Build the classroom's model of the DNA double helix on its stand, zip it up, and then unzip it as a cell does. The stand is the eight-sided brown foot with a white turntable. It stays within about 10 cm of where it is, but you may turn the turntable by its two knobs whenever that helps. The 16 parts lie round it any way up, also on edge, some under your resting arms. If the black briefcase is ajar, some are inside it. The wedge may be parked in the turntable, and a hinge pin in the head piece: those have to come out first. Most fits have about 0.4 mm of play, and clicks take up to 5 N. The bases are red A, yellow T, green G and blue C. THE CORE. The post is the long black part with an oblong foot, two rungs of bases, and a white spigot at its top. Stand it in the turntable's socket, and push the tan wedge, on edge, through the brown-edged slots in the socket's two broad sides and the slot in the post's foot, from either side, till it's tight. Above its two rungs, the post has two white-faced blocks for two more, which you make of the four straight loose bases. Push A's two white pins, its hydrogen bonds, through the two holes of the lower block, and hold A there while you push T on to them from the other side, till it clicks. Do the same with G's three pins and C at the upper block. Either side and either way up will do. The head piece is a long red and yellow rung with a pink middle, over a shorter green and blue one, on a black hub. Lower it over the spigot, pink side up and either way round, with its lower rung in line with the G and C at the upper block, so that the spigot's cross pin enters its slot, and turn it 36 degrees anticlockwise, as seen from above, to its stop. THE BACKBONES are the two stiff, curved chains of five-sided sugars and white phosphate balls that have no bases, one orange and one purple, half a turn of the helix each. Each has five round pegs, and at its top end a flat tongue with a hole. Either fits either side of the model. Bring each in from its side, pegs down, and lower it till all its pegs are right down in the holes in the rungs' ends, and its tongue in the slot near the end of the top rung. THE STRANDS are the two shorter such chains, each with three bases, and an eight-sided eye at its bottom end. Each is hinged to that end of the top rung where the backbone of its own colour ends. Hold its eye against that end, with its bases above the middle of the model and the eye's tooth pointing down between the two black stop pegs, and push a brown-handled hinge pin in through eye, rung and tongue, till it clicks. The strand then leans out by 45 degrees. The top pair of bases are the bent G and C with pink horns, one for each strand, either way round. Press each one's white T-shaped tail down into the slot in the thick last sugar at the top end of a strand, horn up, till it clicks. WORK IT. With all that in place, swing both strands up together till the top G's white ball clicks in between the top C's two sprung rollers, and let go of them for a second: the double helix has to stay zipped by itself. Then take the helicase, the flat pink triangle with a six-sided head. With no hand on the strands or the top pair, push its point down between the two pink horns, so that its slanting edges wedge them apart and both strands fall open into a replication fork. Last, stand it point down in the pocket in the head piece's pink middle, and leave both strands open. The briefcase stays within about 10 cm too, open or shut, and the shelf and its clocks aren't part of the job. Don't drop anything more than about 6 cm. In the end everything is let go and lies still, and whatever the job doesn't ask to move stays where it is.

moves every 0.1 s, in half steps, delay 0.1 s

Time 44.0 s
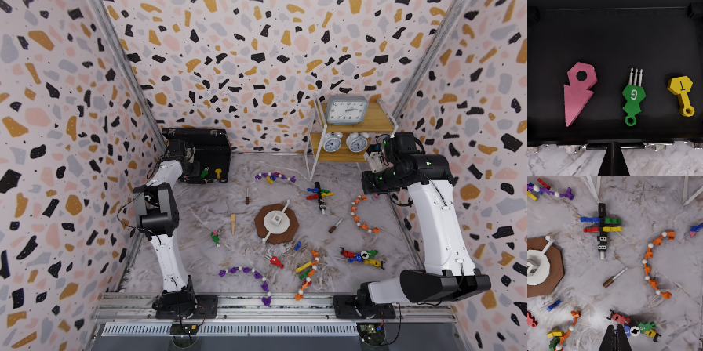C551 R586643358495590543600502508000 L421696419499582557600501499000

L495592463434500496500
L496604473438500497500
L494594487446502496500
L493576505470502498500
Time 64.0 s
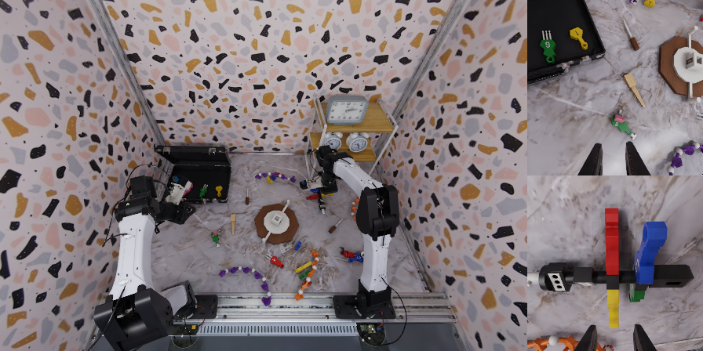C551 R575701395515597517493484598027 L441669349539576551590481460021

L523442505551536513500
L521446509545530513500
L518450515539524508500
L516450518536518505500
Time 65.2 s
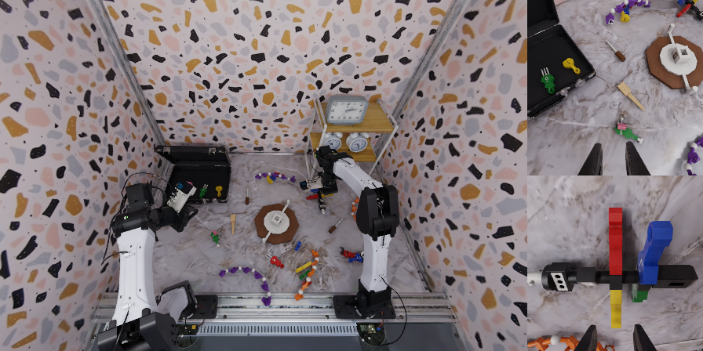C551 R575702394516597516493485599027 L445664346544567559581498442021

L499488508506500501500
L500496502
hold
hold
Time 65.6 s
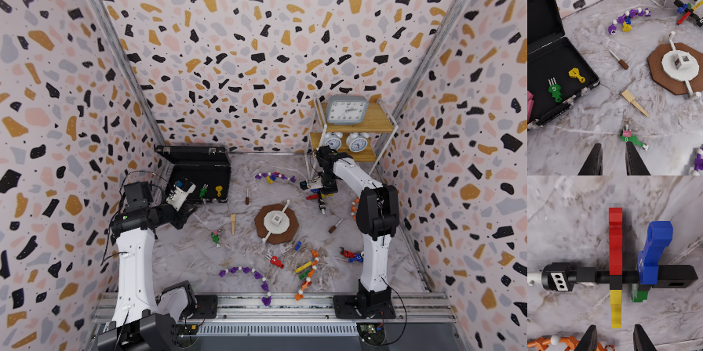C551 R575702394516597516493485599027 L445661348545564562581501441021

hold
R500514512504498501500
R501526520508498501500
R500532526510498501500
R501532524508498501500
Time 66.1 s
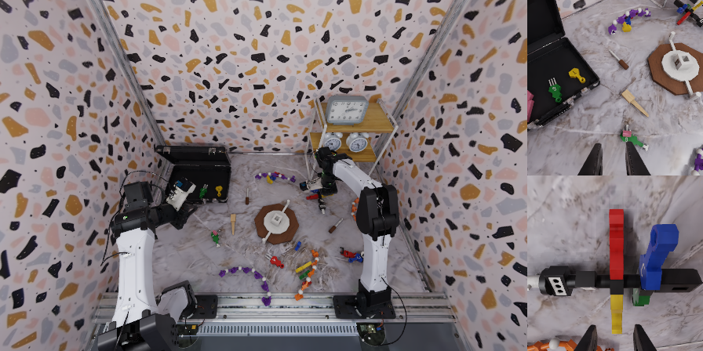C551 R575704394516597517492484598027 L445661348545564562581501441021

R503530521
R506530515502498500500
R507532509
R507530509
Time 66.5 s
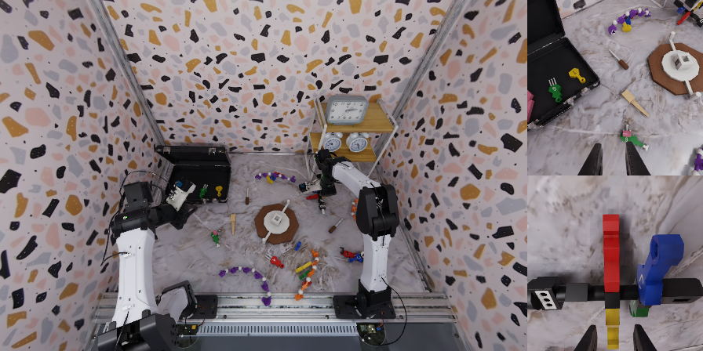C551 R575707396515597520492482598027 L445661348545564562581501441021

R509534505496500499500
R510534503
R509534505
R507528505
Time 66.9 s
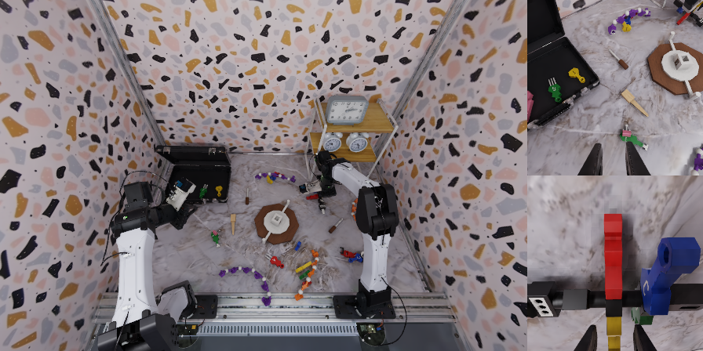C551 R575709396515597519492482598027 L445661348545565562581501441021

R505522507
R503520507
R503518505
R503518505
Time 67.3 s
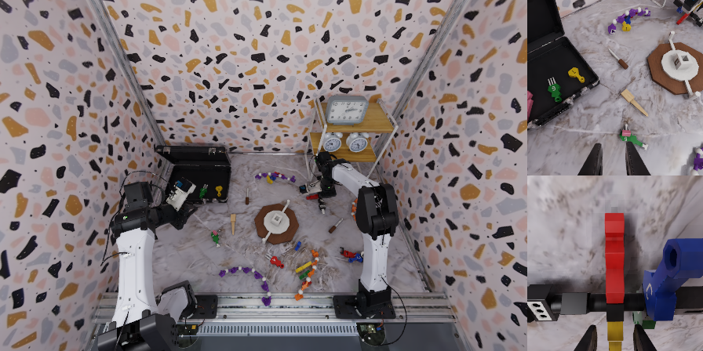C551 R575710396515597519492482598027 L445661348545565562581501441021

R503518505
R504516503
R504510503
hold
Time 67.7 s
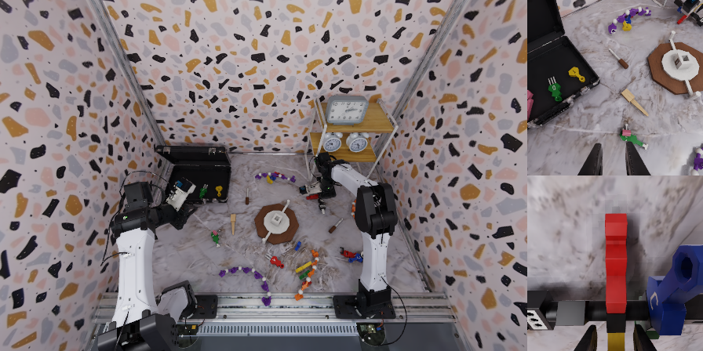C551 R576712396516597518492483598027 L445661348544565562581501441021

hold
hold
hold
hold
R500500500498500500473
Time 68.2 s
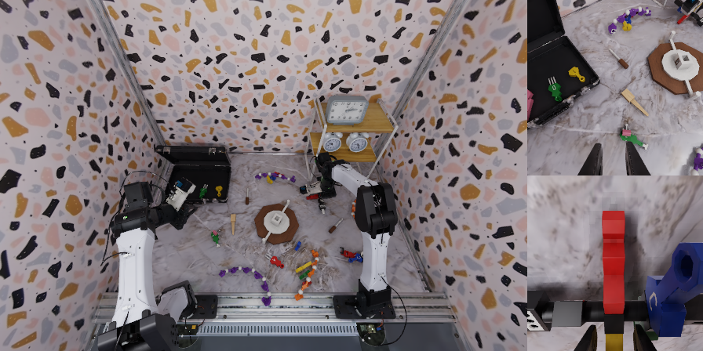C551 R576712396516597518492483598027 L445661348544565562581501441021

R500500500498500500473
R500500500498500500490
R500500500498500500490
R500500500498500500490
